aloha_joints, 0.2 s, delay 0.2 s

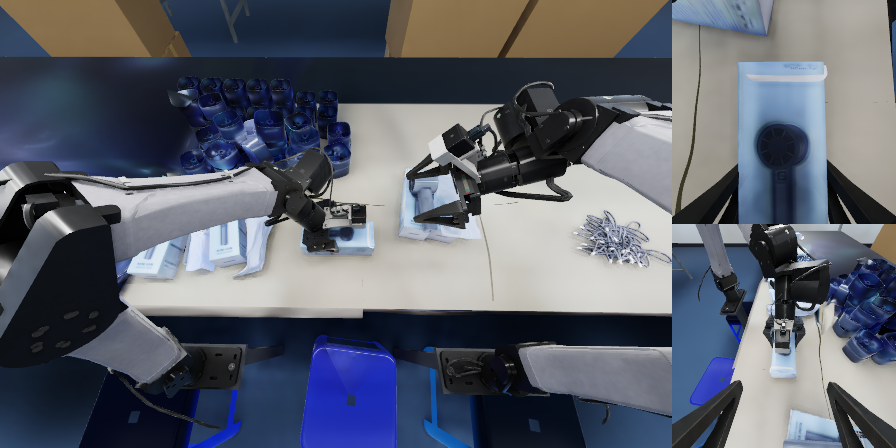R joints 5 90 76 -66 -58 -79, 287 -135 221, 0 86 -51, 100 0 0, 91. L joints -38 108 71 -34 24 50, 282 15 47, -2 -48 -88, -100 2 1, 70. Camera 51 7 555, 46 1 -89, 1 -100 -1
[-0.656, 1.887, 1.238, -0.600, 0.411, 0.866, 0.76, 0.096, 1.572, 1.333, -1.156, -1.017, -1.381, 0.99]

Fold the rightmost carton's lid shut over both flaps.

[-0.655, 1.890, 1.240, -0.611, 0.387, 0.855, 0.73, 0.097, 1.572, 1.326, -1.149, -1.021, -1.377, 1.00]
